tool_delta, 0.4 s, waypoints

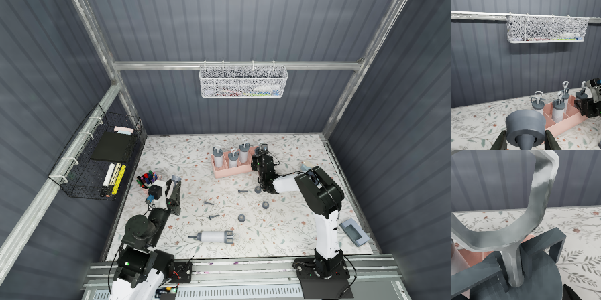R 181 809 641, 1 31 95, 100 1 -1, 60. L -174 578 336, 27 -7 96, 96 0 -27, 31. Camera 900, 0 77 64, 100 0 0

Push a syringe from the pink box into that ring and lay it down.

R496496507503497496501 L500500500500499500489
